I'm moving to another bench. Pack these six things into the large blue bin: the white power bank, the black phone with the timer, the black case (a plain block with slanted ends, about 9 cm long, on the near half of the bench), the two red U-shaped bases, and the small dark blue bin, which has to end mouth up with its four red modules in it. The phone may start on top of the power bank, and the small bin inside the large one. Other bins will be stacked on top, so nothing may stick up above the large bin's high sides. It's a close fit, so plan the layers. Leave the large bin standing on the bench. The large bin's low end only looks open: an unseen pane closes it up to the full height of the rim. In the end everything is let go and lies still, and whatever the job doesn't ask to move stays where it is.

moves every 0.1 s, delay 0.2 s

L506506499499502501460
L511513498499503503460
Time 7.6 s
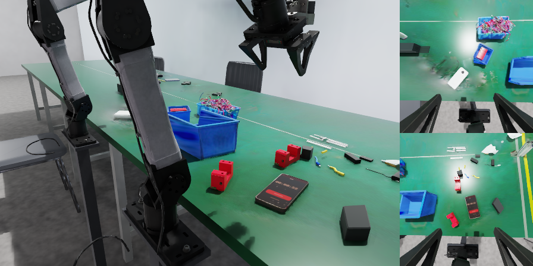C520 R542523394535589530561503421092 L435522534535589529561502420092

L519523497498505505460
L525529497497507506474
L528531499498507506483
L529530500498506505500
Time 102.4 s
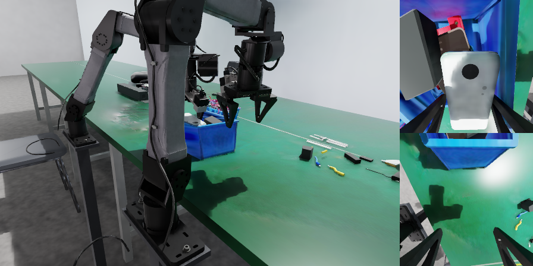C520 R527560417495599510589500546091 L490575468503600491410499456075

L492457503491499505517
L480466509492500508517
L471481515494501509510
L470483518495501506500
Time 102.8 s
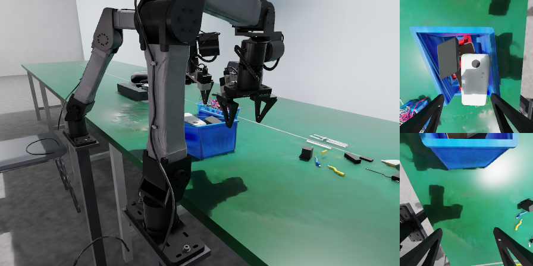C520 R527560417495599510589500546091 L493560469509598484411501455087

L475483513496502503500
L478483507497502501500
L482487501497503501500
L484493498497502503500
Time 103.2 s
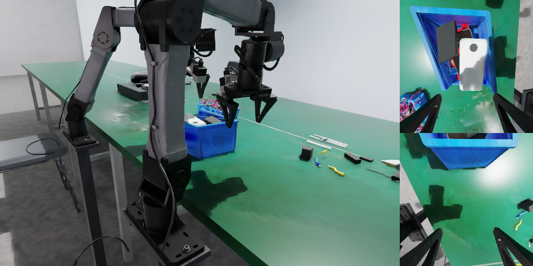C520 R527560417495599510589500546091 L488555477508598483411499454091

L487496497497502504500
L488497497497501504500
L488497496497501504500
L488497495497501504500
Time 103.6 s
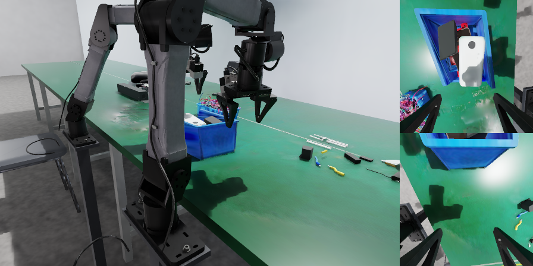C520 R527560417495599510589500546091 L487554477509598482411500455091

L488497495497501504500
L490497496498500503500
L492497497
L495498499
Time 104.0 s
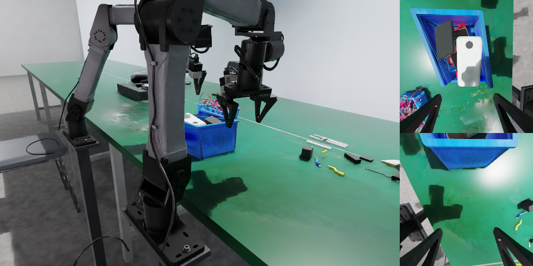C520 R527560417495599510589500546091 L486554476507598481410497456091

L498499499
hold
hold
hold
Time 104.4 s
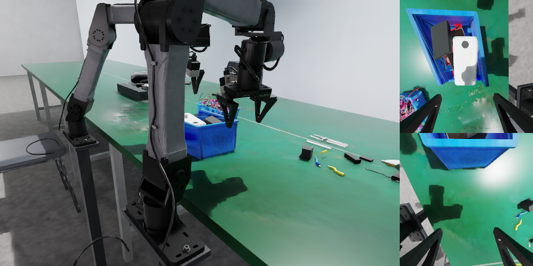C520 R527560417495599510589500546091 L484553476505598480410496456091

hold
hold
hold
hold
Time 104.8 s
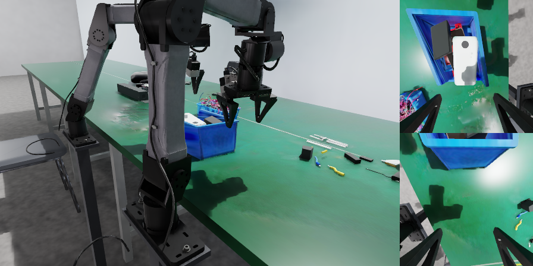C520 R527560417495599510589500546091 L484553476505598480410496456091

hold
hold
hold
hold
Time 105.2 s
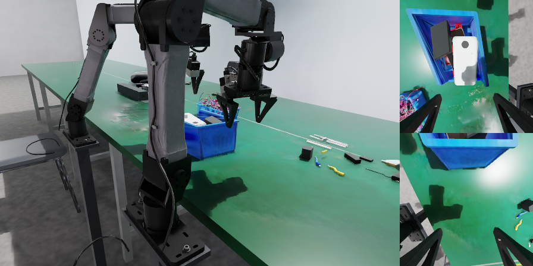C520 R527560417495599510589500546091 L484553476505598480410496456091

hold
hold
hold
hold
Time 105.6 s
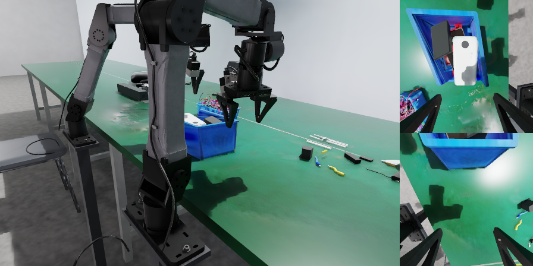C520 R527560417495599510589500546091 L484553476505598480410496456091

done
